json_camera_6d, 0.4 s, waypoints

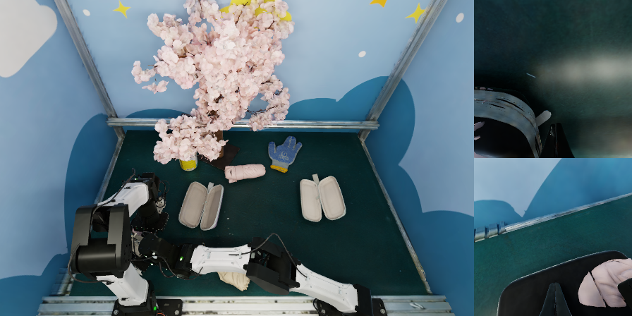R -347 287 833, -86 -3 51, 38 -71 59, 0. L -287 263 893, -6 73 69, 99 11 -3, 0. Camera 891, 3 -63 -78
{"right": {"position": [-0.347, 0.287, 0.833], "rotation": [-0.346, -0.700, -0.625, 0.378, -0.713, 0.590], "gripper": 0.000}, "left": {"position": [-0.287, 0.263, 0.893], "rotation": [0.102, -0.678, 0.728, 0.993, 0.115, -0.032], "gripper": 0.000}}

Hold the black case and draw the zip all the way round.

{"right": {"position": [-0.338, 0.307, 0.854], "rotation": [-0.388, -0.695, -0.605, 0.376, -0.719, 0.585], "gripper": 0.000}, "left": {"position": [-0.292, 0.265, 0.892], "rotation": [0.097, -0.669, 0.736, 0.991, 0.132, -0.011], "gripper": 0.000}}
